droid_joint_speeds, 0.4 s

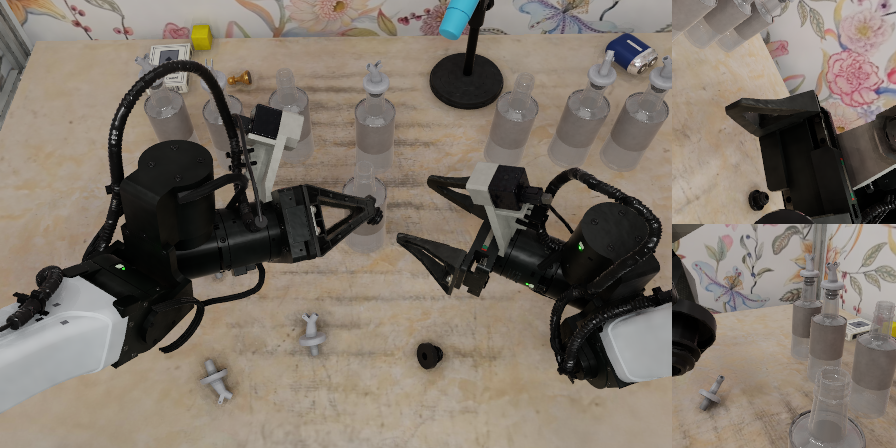R joints 19 104 30 75 -44 0, 344 -58 156, 45 89 2, 89 -45 3, 73. L joints -29 85 43 26 37 -47, 317 11 200, 38 -90 -22, -44 -38 81, 27. Camera -8 0 705, 52 5 -85, 3 -100 -4

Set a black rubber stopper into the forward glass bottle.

[-0.04, 0.16, 0.11, -0.10, 0.00, 0.01, 0.19, 0.03, 0.34, 0.92, -1.22, -0.09, 1.61, 0.92]
